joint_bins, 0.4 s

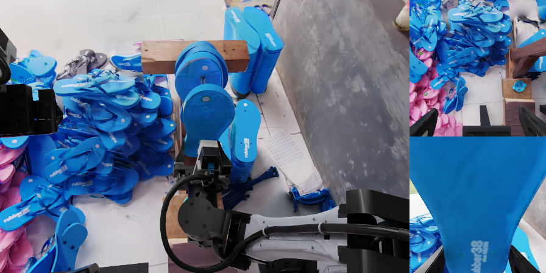R joints 70 92 29 53 74 14, 260 -1 447, 100 -8 -5, -8 -99 -8, 70. L joints 13 77 98 -85 6 11, 271 285 579, 45 0 -89, 1 -100 1, 92. Camera 23 41 951, 46 -9 -88, -10 -99 5

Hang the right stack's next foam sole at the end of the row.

122 128 127 130 116 126 81 128 128 128 128 128 128 255
